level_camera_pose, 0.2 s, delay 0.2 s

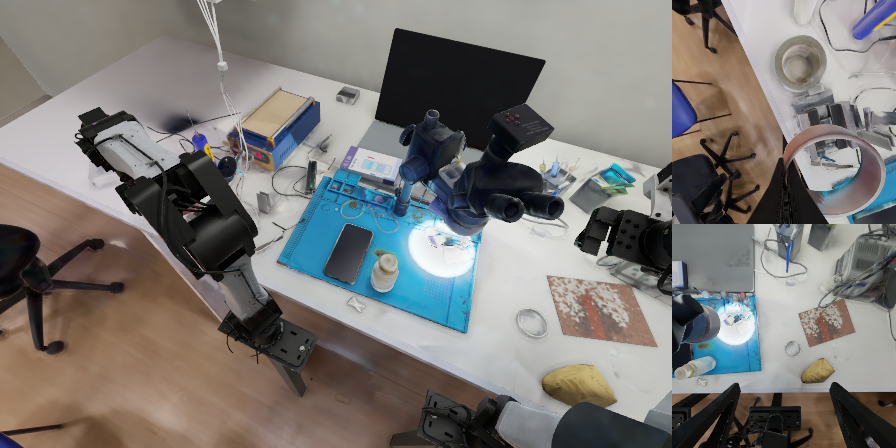R 432 405 240, 19 89 41, 90 1 -44, 95. L -378 545 436, -19 96 23, 75 -1 66, 5. Camera 719, 1 81 58, 100 -1 0
R608601310519589541590501456095 L406636359481596523575499566005

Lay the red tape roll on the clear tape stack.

L394640368477594524571499571000
